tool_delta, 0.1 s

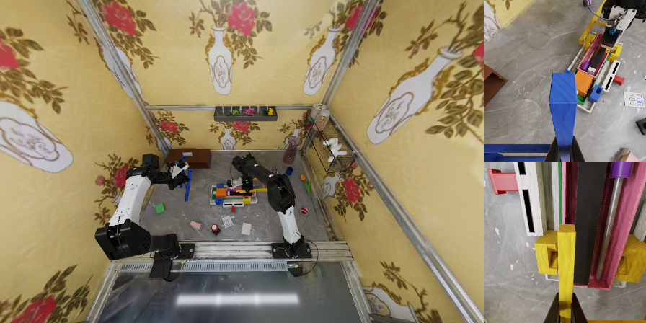R 28 789 443, 7 99 -11, -2 11 99, 10. L -300 641 426, 63 67 39, 53 0 -85, 10. Camera 893, 0 76 65, 100 1 0

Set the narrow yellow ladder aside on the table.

R461503498495505498490 L500500500500500500490
